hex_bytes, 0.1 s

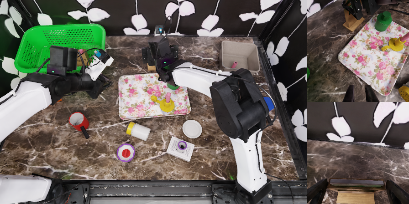R 30 603 555, -7 47 88, 100 -2 9, 92. L -157 569 370, 53 70 47, 69 -4 -72, 18. Camera 719, 1 89 45, 100 -1 0

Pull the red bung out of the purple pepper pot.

7F780278A8037FB7FA0177A58947D583877679DD0A
